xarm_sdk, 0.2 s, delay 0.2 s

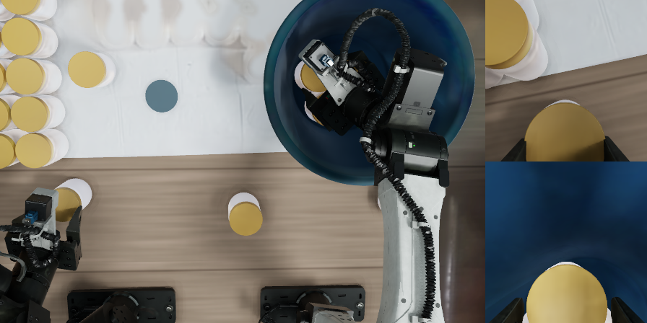R 429 -170 94, 38 40 -83, 73 -68 1, 66. L 212 256 84, 55 -9 -83, -18 -98 -2, 54. Camera 431 -17 855, -18 -3 -98, 0 -100 3
right.set_servo_cartesian([429.1, -170.2, 94.5, 179.6, -33.7, 47.1])
right.set_gripper_position(593)
left.set_servo_cartesian([211.9, 256.0, 84.4, -178.7, -34.1, -11.3])
left.set_gripper_position(485)

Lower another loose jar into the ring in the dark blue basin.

right.set_servo_cartesian([423.3, -179.8, 130.2, 180.8, -32.8, 45.8])
right.set_gripper_position(588)
left.set_servo_cartesian([218.1, 235.6, 125.8, -180.0, -34.6, -11.2])
left.set_gripper_position(386)
